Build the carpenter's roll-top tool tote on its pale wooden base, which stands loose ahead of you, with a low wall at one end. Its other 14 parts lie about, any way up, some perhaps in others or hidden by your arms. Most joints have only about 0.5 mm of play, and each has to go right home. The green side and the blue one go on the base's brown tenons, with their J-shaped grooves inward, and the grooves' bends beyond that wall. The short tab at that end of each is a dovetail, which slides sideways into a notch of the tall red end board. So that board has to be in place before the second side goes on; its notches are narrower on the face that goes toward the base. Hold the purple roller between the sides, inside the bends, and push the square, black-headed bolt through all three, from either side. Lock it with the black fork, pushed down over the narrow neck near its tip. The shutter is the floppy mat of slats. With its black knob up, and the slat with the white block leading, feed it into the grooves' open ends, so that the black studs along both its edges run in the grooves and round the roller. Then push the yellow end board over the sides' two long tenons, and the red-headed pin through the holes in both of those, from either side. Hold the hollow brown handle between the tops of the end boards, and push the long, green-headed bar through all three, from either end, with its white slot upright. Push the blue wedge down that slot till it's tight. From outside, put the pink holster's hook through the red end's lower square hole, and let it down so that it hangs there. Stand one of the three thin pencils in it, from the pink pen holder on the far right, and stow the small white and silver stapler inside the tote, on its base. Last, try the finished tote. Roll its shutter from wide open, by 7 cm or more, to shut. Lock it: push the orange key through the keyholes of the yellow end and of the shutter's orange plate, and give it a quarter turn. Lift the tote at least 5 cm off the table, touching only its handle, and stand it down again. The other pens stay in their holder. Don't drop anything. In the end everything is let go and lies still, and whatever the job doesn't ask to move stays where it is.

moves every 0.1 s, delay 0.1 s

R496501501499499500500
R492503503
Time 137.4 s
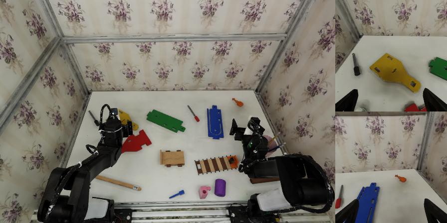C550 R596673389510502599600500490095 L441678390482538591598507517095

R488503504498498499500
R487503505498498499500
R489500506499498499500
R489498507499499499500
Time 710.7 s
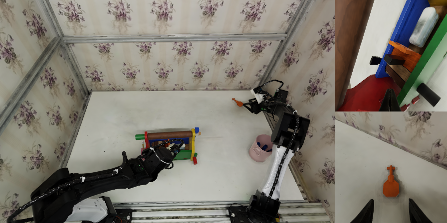C550 R622703446448549570580499560050 L490687357507558581545571446000

R491524517 L507512517
R495520516 L508509517502502498500
R499515514 L510507515502502497500
R501512513500503498500 L509507515502502498500
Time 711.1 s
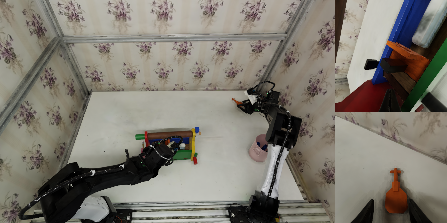C550 R618709449447550568579501561050 L490691361506558581545571446000

R503508510501503498500 L508504511502502498500
R504506507500503498500 L507501507502502498500
R504506504 L507499504502501498500
R504505504 L506500503
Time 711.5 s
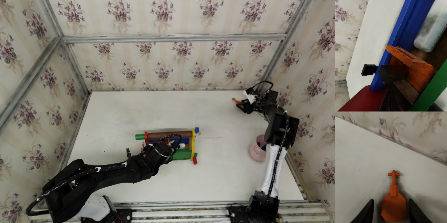C550 R617710451447550569579501561050 L490692364507558581545571446000

R504506503 L509500503
R504507503 L513500502
R503506502 L515499502
R502504502 L516497503
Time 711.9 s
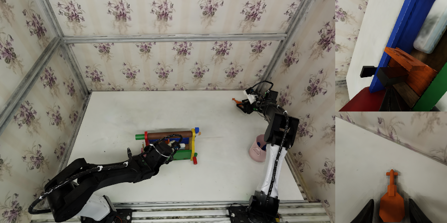C550 R618712452449551569580500559050 L491693364507558581544571446000

R501500502501500500471 L519497502
R500499501501500500471 L520497502
R500499501501500500485 L522497502
R500499500500500500488 L523497503
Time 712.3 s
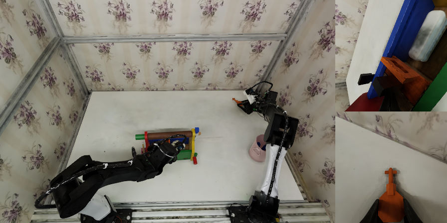C550 R619712452450551570581500559033 L495693365506557582544572446000

R499493499500499500488 L525497502
R499489499500499500488 L528496501500502496500
R499485499 L528496500500503494500
R499483499 L525496500500503494500
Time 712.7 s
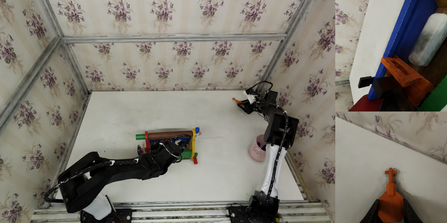C550 R619712452450551570581500559033 L497693366503557582543574448000

R499481499 L520496500500502494500
R499479499 L518496500500502494500
R499477499 L517496500500502494500
R499475499 L517496500500502494500
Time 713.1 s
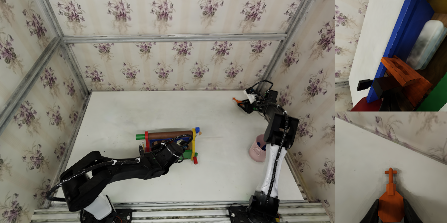C550 R619711452449552569581501559033 L498693366503557582543573447000

R499475499 L517496500500502495500
R499475499 L517496500500502495500
R499475500 L513497499500502495500
R500474500503499499490 L506497500500501497500
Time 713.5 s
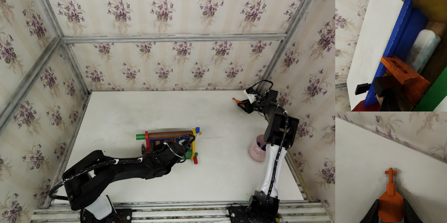C550 R619711452449552568581502559033 L503692365507558581544571446000

R500474501503499499490 L500498501
R500474501503499499490 L498498502
R500475501504499499490 L497498502
R500478501504500499490 L498498502
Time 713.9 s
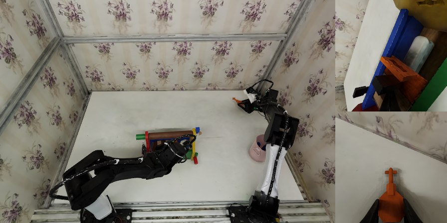C550 R619708452449552568581502559033 L504692365509558581545570445000

R500485501 L497498502
R499496500 L498498501
R499507498 L498498501
R498512498 L499498501
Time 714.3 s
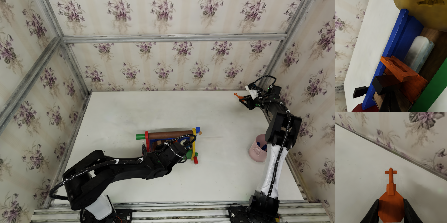C550 R619701452450550571581498559033 L504692365509558581545570445000

R498512498 L498498501
R499509499
R499507499
R499506500
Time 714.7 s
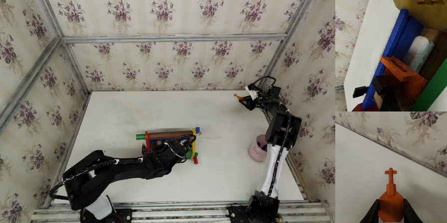C550 R619703452450550570581499559033 L504692365509558581545570445000

R499506499
R499505499
R499505499
R500505499
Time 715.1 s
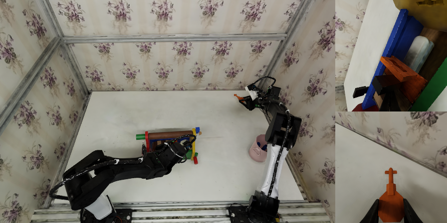C550 R619703452450550570581499559033 L504692365509558581545571445000

R500504500
R500504500
R499504500
R500504500
R500504500
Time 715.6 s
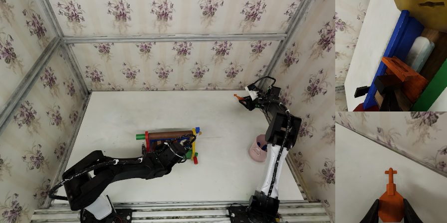C550 R619703452450550570581499559033 L504692365509557581545571445000

R500503500
R500502500
hold
R500497500
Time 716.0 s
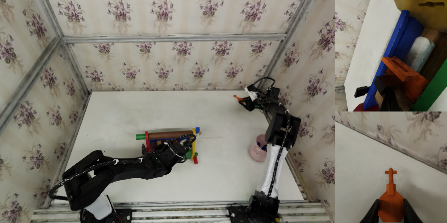C550 R619705452450551570581500559033 L504692365509557581545571445000

R500497500
R499489500500499500490 L506501501
R498481499500498499490 L512500502
R492474491499494499490 L517500503
R487472482499491498490 L523503503
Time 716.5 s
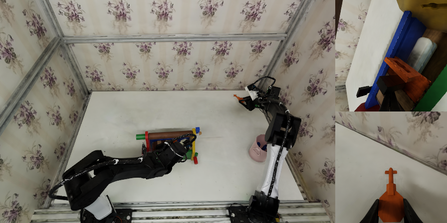C550 R618703452448551569580501559033 L504691366506557582544572447000

R480472470498488497490 L526504501
R475466463500487496490 L528504500499501497500
R474461462502487495490 L526504499498502497500
R473461462503486495490 L526505499498502497500
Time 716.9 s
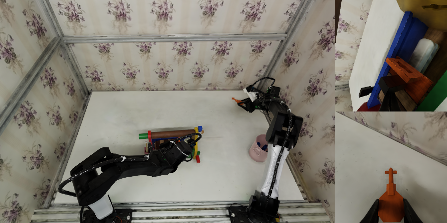C550 R612700442442555560574505567033 L508691367504555583544574449000

R474467462504486496490 L527505498498502496500
R474475459502486497490 L528506498498503496500
R473480456501486497490 L527506497497503496500
R472479456502486497490 L525506497497503496500
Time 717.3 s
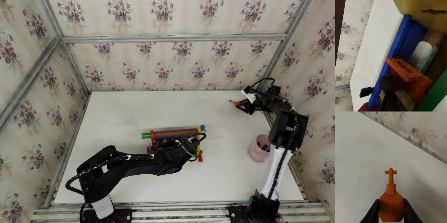C550 R605696432437557553565503576033 L512690368503555584544574450000

R472478457502487497490 L525507496497503496500
R471477456503487498490 L524507496497503496500
R472478456503486498490 L523507496497503496500
R473480456502487499490 L522508496497503496500
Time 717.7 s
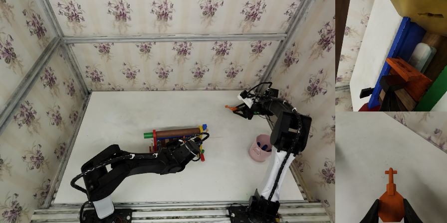C550 R598693422432558545557503582033 L514690368503555584544574450000

R472482456502486499490 L521508495497503497500
R471484454502486499490 L522508495497504497500
R471484454502486500490 L521508495497504497500
R471484453502487500490 L520509495497504496500
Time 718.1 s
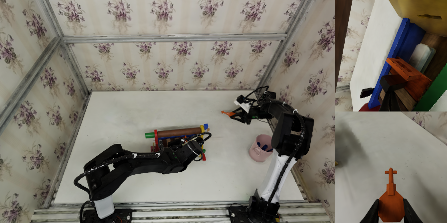C550 R589691409427559536546502589033 L516690369502554584544575450000

R471485453502487501490 L518509495497504496500
R472486454501487501490 L518509495497504496500
R471487454501486501490 L518509495497504496500
R470488453501486502490 L518509495497504496500
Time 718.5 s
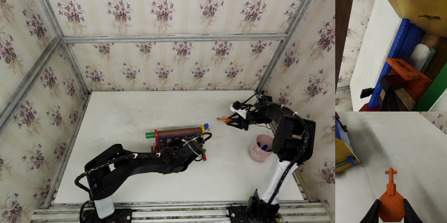C550 R582690399424558528536502593033 L516690369503554584544575450000

R470489452501486502490 L516508495497503497500
R470489452501485503490 L509506497497502498500
R469489453501485503490 L500503501
R470490453500485503490 L491503503499498502500
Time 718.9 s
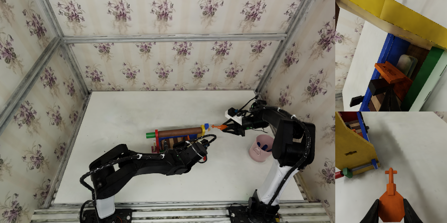C550 R573689387420558518523502597033 L524691367511557582546570445000

R468492454500485504490 L489504502500497504500
R469493458500485504490 L489504501500498504500
R471494462500486505490 L489504501500498504500
R480493471500490504490 L489504501500498504500
